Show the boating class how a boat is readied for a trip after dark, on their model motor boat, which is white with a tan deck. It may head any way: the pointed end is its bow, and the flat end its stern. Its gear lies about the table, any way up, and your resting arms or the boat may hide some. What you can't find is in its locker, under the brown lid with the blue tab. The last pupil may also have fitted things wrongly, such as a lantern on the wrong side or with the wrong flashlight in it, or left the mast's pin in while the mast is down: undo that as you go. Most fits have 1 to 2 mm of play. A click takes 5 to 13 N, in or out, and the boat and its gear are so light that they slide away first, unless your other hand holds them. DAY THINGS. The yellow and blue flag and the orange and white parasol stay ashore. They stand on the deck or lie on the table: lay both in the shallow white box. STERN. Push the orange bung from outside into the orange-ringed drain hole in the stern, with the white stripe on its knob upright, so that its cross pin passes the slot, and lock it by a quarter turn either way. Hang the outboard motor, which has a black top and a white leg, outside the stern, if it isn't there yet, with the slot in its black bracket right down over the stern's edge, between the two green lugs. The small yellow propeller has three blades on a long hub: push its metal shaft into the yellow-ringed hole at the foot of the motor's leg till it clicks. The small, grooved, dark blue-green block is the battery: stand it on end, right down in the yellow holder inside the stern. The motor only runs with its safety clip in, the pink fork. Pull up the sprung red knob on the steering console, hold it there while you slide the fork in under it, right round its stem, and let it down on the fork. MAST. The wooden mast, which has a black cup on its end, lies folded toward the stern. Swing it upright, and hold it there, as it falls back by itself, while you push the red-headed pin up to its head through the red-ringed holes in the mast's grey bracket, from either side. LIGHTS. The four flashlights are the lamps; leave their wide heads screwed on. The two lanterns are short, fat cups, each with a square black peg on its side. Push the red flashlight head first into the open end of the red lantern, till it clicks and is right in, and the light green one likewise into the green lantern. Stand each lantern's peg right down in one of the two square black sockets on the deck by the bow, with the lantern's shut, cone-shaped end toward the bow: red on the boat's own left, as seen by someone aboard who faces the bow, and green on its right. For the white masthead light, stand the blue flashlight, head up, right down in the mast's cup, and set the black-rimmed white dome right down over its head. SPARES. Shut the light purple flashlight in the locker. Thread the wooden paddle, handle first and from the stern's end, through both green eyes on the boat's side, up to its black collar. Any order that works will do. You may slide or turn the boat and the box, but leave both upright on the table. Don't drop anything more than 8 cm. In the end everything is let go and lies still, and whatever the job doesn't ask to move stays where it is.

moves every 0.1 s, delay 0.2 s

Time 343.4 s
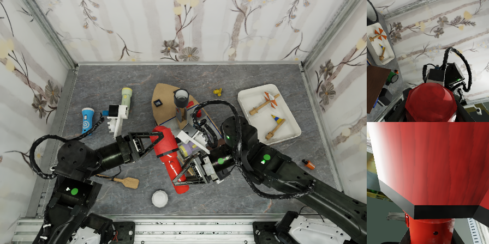C563 R493633278411519458498590543038 L494624299591498542512405471056

R494495507497506496490 L495494498
R494495507497505497490 L495495499
R494493506498505498490 L496495499
R494494506499504499490 L495496499
